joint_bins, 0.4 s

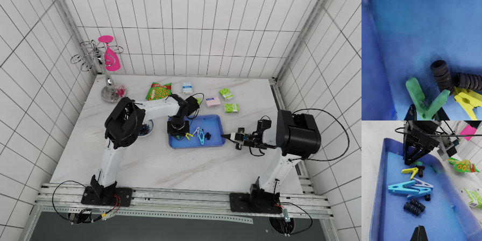R joints -11 107 32 7 -79 -95, 285 -193 52, 26 95 -18, 88 -15 46, 0. L joints -43 125 94 -60 0 -48, 295 24 17, -2 1 -100, 7 -100 -1, 19. Camera -176 -15 833, 57 3 -82, 5 -100 -1

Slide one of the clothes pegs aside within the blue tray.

128 128 128 128 128 128 0 126 123 121 131 129 72 45
